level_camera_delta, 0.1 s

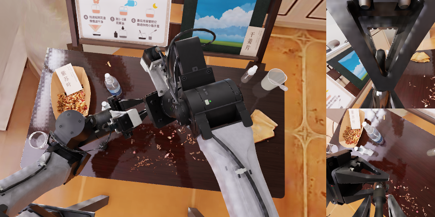R -16 543 149, -42 88 22, 83 27 48, 27. L -31 582 160, 91 3 42, 38 39 -84, 21. Camera 760, 0 97 25, 100 0 0

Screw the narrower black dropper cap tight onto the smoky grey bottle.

R499501502500499500493 L500500500500500500493
